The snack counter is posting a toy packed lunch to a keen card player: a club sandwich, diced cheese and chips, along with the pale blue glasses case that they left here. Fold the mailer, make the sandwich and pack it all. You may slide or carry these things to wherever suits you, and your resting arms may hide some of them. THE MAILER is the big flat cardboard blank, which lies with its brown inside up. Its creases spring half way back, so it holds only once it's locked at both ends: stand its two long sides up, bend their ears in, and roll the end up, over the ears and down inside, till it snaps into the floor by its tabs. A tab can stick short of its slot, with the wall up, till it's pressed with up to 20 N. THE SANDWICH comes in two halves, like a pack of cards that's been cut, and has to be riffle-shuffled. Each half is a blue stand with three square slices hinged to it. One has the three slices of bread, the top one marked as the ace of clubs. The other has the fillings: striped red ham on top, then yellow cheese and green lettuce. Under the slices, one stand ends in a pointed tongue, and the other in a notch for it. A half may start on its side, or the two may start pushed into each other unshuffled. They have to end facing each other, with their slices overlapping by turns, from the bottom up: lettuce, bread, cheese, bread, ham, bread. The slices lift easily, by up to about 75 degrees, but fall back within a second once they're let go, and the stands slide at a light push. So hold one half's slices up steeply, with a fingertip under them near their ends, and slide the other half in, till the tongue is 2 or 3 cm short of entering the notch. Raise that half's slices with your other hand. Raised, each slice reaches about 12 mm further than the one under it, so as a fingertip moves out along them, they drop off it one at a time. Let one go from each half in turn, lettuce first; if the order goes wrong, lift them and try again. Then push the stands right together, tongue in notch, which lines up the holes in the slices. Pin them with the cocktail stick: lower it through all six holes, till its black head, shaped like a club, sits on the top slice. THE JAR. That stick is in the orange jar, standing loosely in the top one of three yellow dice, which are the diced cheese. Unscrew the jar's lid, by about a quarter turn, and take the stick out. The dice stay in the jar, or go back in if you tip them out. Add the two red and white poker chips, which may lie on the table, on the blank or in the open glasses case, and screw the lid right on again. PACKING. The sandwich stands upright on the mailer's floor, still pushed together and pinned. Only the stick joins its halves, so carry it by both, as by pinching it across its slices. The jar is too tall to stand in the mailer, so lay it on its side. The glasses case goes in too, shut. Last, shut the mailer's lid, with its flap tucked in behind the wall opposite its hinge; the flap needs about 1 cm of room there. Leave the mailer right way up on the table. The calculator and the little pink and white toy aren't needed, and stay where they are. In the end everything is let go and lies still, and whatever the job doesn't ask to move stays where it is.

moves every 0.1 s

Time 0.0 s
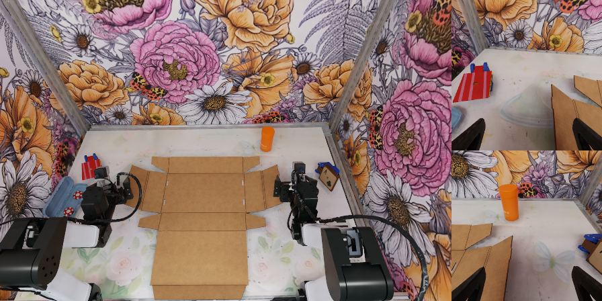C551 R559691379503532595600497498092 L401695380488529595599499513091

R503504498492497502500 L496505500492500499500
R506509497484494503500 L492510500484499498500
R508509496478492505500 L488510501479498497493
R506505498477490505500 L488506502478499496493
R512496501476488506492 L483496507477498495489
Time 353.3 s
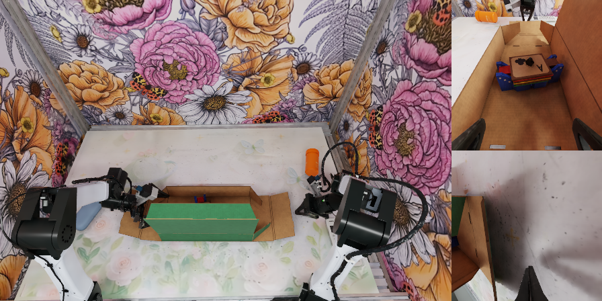C551 R565717356440579515580560500000 L451700353593538499499500400091

R495507493497501501500 L499500502
R495505493497501501500 L499500502
R495504493497501501500 L499500502
R495504492496501502500 L499500502
R495504492496501502500 L499500502
R495504492496501502500 L499500502
R495504492496501502500 L499500502
R495504492496501502500 L499500503
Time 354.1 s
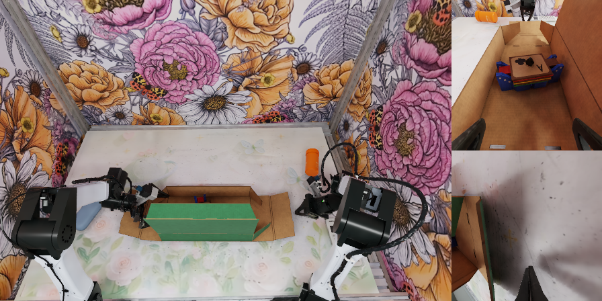C551 R565717356440579515580560500000 L451700353593538499499500400091

R495504493497501501500 L499500502
R496502494 L499500503
R498501497 L498500503
L498500503
L499500502
R486497502 L499500502
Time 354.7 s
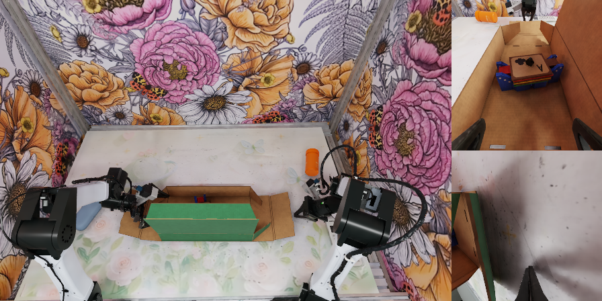C551 R564719354439578513579561497000 L451700353593538499499500400091

R473495503502500500500 L499500502
R468483502502500499500 L499500502
R472470503503500497500 L499500502
R481460507505502493500 L499500502
R485457506504502489500 L499500502
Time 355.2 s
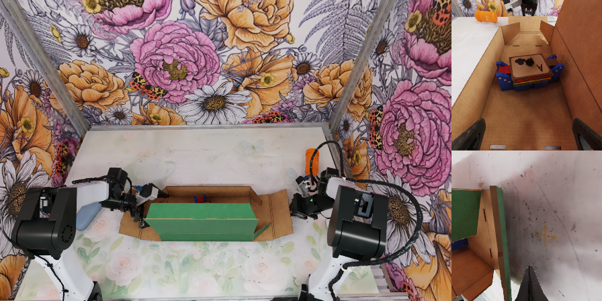C551 R553712354441580513580560499000 L451700353593538499499500400091

R485462505503503482500 L499500502
R486466506502504476500 L499500502
R485471508503505472500 L499500502
R485474510503506470500 L499500503
R481476512504507470500 L499500503
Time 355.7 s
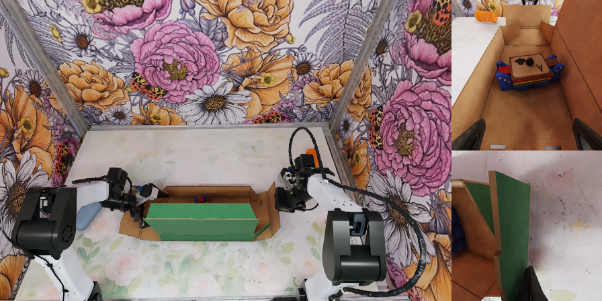C551 R544703353460591512592540502000 L451700353593538499499500400091

R479475513506508471500 L499500502
R474475514508508479500 L499500503
R469476515509507487500 L498500503
R476480515508507494500 L498500503
R474489517508506498506 L499500503
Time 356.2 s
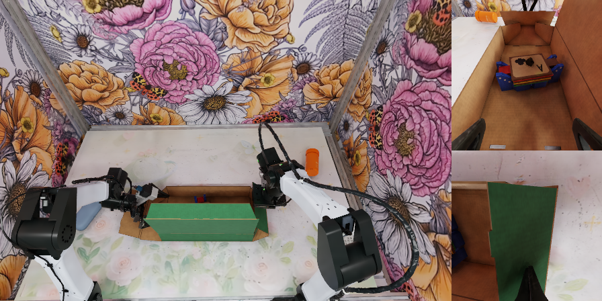C551 R531697354484598514599516501000 L451700353593538499499500400091

R471498517507505500506 L499500502
R479502515506503501519 L499500502
R489500514506503502518 L499500502
R502498514506503502529 L499500502
R507499513506502503520 L499500502
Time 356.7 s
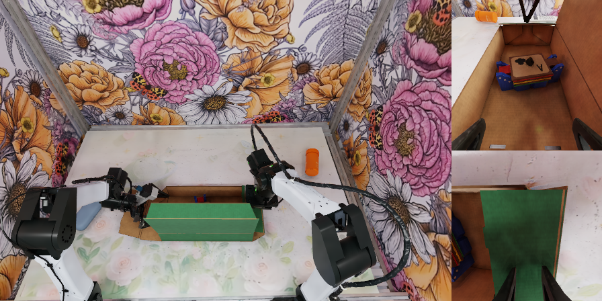C551 R526700355484598514599516499032 L451700353593538499499500400091

R510501511506501503529 L499500502
R512501510506500502519 L499500502
R510499510507499503529 L499499502
R508496511507498504519 L499499502
R503498512508498511510 L500499502
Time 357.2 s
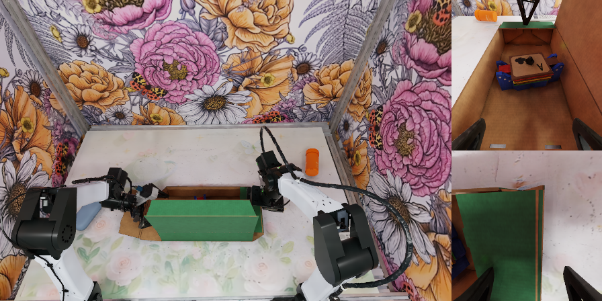C551 R530703355479597513598521496074 L451701353592538499499500400091

R496499512508497518500 L500499502
R492500511508498515495 L500499502
R488500510507498509495 L499499502
R483500511508499501490 L500499502
R479501510507500496490 L500499502
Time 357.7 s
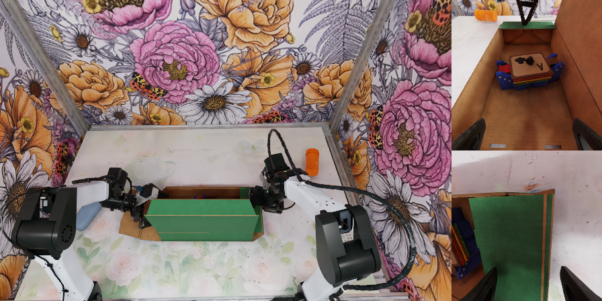C551 R527704356465592515593536497065 L451701353592538499499500400091

R481504508506501489490 L500499502
R488507506504502484492 L499499502
R496509506503503479494 L499499502
R501510506503503476500 L500499502
R503511506503503477500 L500499502
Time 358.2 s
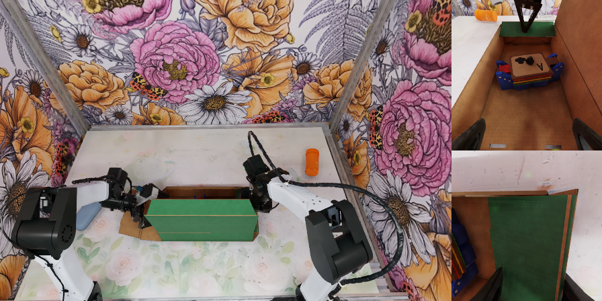C551 R520706356481597517598519500055 L451701353592538499499500400091

R504510506503503479500 L500499502
R507508507503503482495 L500499502
R509506507504503484495 L500499502
R510505508504503487490 L500499502
R509504509505503489492 L499499502
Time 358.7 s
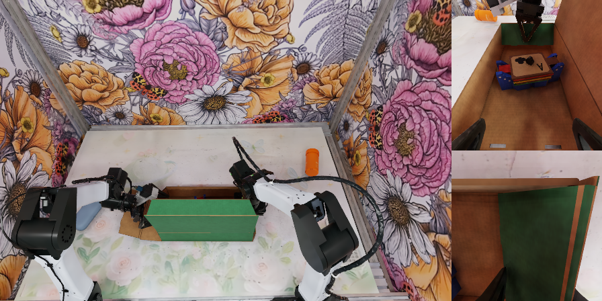C551 R520711355496599515600505500046 L451701353592538499499500400091

R509504509505502492490 L499499502
R509504510505502493493 L500499502
R510504510505502494490 L500499502
R510505509505501495490 L500499502
R510505508505501496490 L500499502
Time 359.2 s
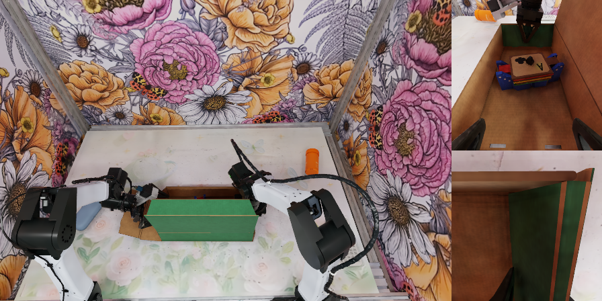C551 R521714355500599515600500499029 L451701353592538499499500400091

R509505507505501497490 L500499502
R509503507504501497490 L500499502
R509502507504500497490 L499499502
R506501505502500498490 L499499502
R504501502501499499492 L499499502
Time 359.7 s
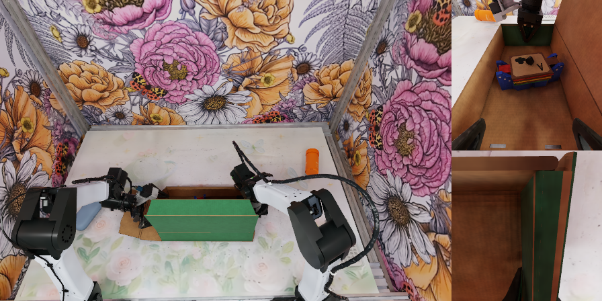C551 R523715355501599515600499498014 L451701353592538499499500400091

R502501500500499500494 L500499502
L500499502
L500499502
L500499502
L500499502
L500499502
L500499502
L500499502
L499499502
L499499502
L500499502
L500499502
L500499502
L500499502
R501501500500500500489 L500499502
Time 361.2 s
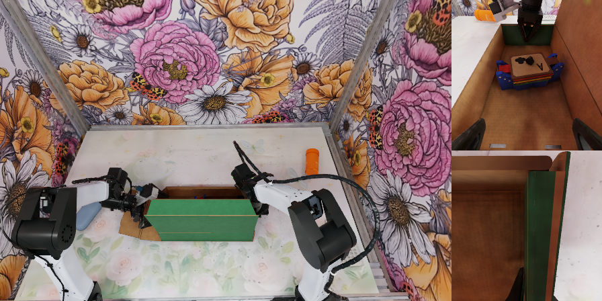C551 R524715355501599515600499499010 L451701353592538499499500400091

R501501500500500500489 L499499502
R500501500500500500493 L499499502
R500500501501500500493 L500499502
R500501500500500500493 L500499502
R500501500 L500499502
L500499502
R500501500 L500499502
L500499502
R500500501 L499499502
L499499502
L500499502
L500499502
L500499502
L500499502
L500499502
L500499502
L499499502
L487493496496499499500
L475487490491499499500
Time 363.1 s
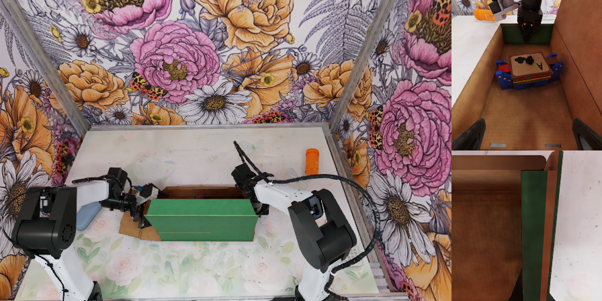C551 R524715355501599515600499499008 L451701353592539499499500400091

L464481484486499499500
L470479482486500497500
L472479488492499497500
L471479498500499498500
L473479506505498498500
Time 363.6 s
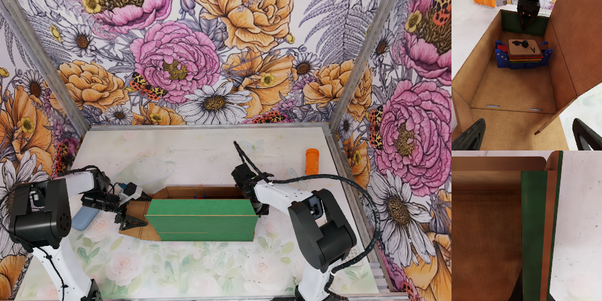C551 R524715355501599515600499499008 L437700350590543495501487401091

L478478511503492498495
L488480508498488498495
L491481506491484499490
L491480506489482500490
L489477509488480501490
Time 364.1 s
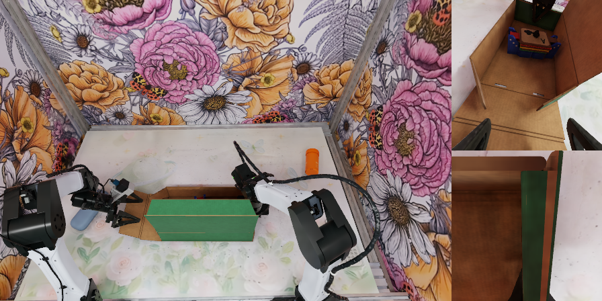C551 R524715355501599515600499499008 L429700352587549501515476404078

L489478509487479501490
L490479508486479501490
L490480507486479501490
L489480507486479501490
L489479507486479501490
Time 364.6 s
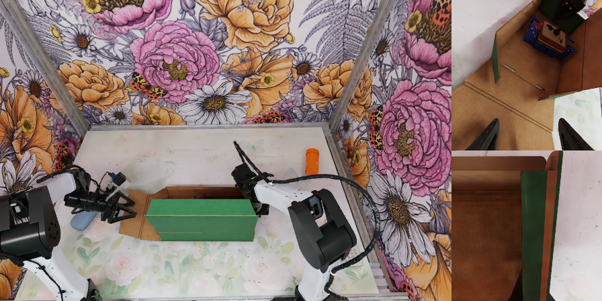C551 R524715355501599515600499499008 L424699352581558508538457419059

L489480507487479501490
L490480507487479501490
L489479507487480501490
L489479506487480501490
L489478507488480502490
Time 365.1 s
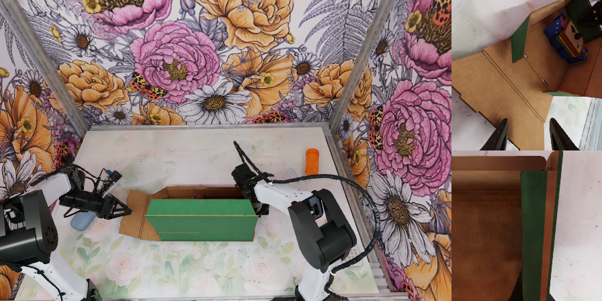C551 R524715355501599515600499499008 L419701352574567509559442443040

L489476508488480502490
L489474509489480503490
L488474508488479502490
L489474507488479502490
L489475506488480502490
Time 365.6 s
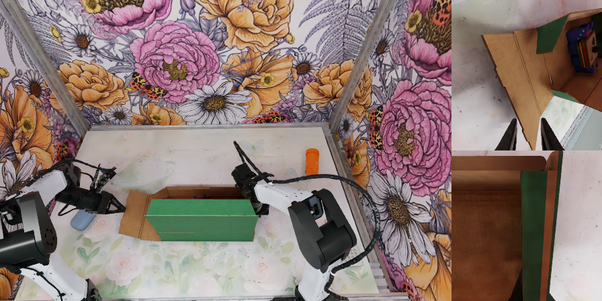C551 R524715355501599515600499499008 L413700352566575508574438472022

L490474508489480502490
L490475509489480502490
L489488510492482501492
L489501510495485500494
L493503508499489498495
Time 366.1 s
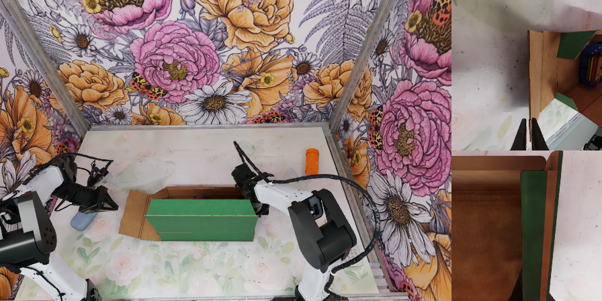C551 R524715355501599515600499499008 L408700353558581506581442498002

L495508509502493496500
L498509508505496495500
L499510508506497495500
L500507508507498495500
L501503510508499495500
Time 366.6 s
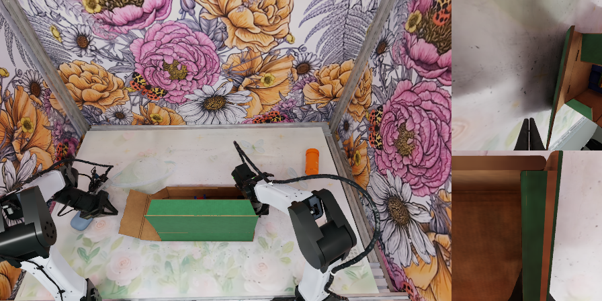C551 R524715355501599515600499499008 L406708353558581505581442503000

L501500511508499495500
L501499510508499495500
L502498509508499495500
L502497509508499495500
L503497509508499495500
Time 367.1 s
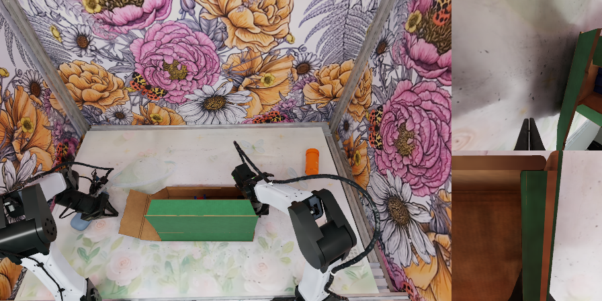C551 R524715355501599515600499499008 L405712353558581506581442503000

L503495509508500495500
L503492508508500495500
L504490508508500495500
L504489508507499495500
L504489508507499495500
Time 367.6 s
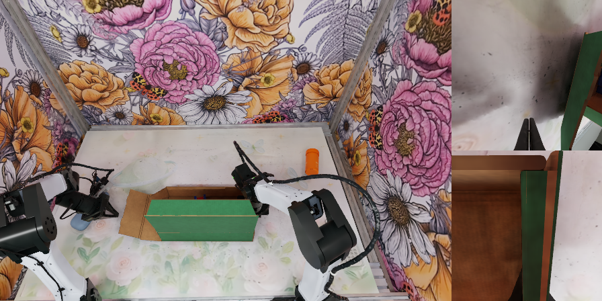C551 R524715355501599515600499499008 L405713353558581507581442503000

L504489508507499495500
L504489508507499495500
L504488507507499495500
L505488507507499494500
L505488507506499494500
L505488507506499494500
L505488507507499495500
L505488507507499495500
L505488507507499495500
L505487508507499495500
L504487508507499495500
L507492508507499495500
L508496508507499495500
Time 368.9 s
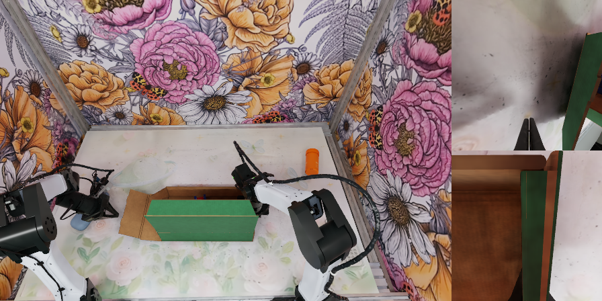C551 R524715355501599515600499499008 L405714353557582507582442502000

L510498508507499495500
L509495509507499495500
L509495509506499494500
L511495509506499494500
L512497507505499494500
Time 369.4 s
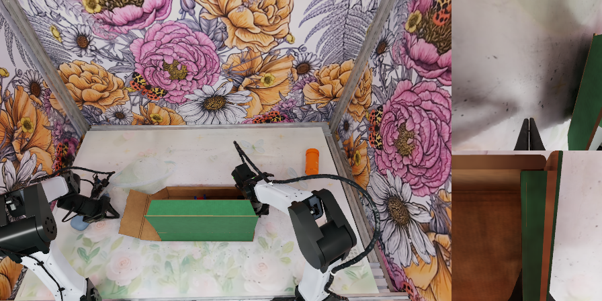C551 R524715355501599515600499499008 L405716354557582509582443502000

L514499506504499494500
L514497506504499493500
L512495507504499493500
L510493508505499494500
L510491508505500494500
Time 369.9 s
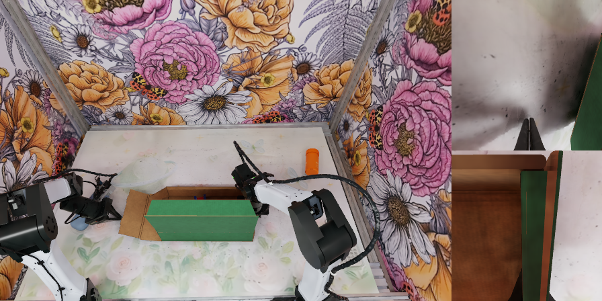C551 R524715355501599515600499499008 L406718353557582509582443503000

L510491507505500494500
L511491507505500493500
L511490507505500493500
L511490507504500493500
L511490506504500493500
L511490506504500493500
L510490507504500493500
L510490506504500493500
L510490507505500493500
L510489507505500493500
L511489507505500493500
L510489507505500493500
L510489507505500494500
L510489507505500494500
L510489507505500493500
L510489507505500493500
L510489507505500493500
L510489507505500493500
L510489507505500493500
L510490506504500494500
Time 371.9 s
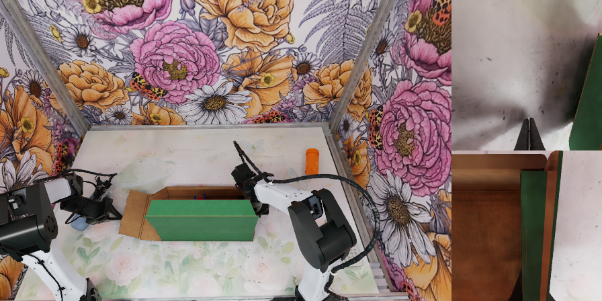C551 R524715355501599515600499499008 L407718354559580510581441502000

L508491505504500496500
L505493504503500497500
L503494504503500498500
L502494503503500498500
L502494503
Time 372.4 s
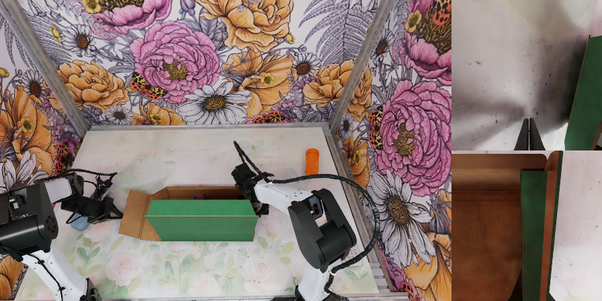C551 R524715355501599515600499499008 L408717354560579510579439502000

L502495503
L502495503
L502495503
L501495503
L501495503
L501495503
L501496503
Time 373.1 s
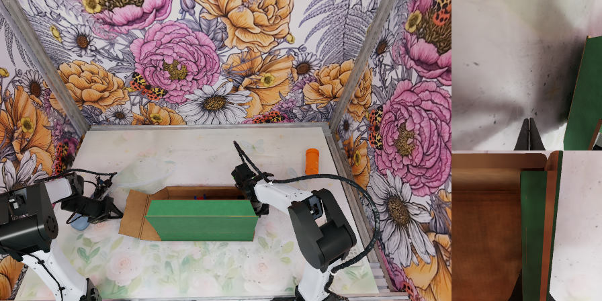C551 R524715355501599515600499499008 L408717354561578511579438502000

L501496503
L501496502
L501496502
L501496502
L501496502
L501496502
L501496502
L500496501
L500497501
L500497501
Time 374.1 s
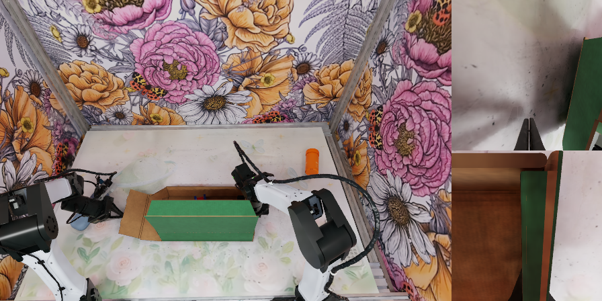C551 R524715355501599515600499499008 L408717355562578511578438501000

L500497501
L499497501
L499497501
L500497501
L499497501
L499497501
L499497501
L499497501
L512495502
L524492502502500501500
L528482500502499503500
L524473500500498504500
L515469503500496509500
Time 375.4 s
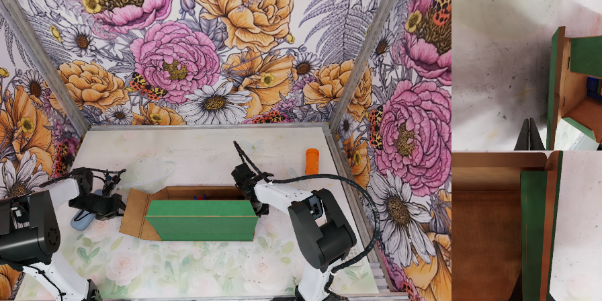C551 R524715355501599515600499499008 L418710355560579513580440496000

L511470502499495514500
L511475503499494521500
L510478505499493526500
L512482506499492529500
L513485508500490531500
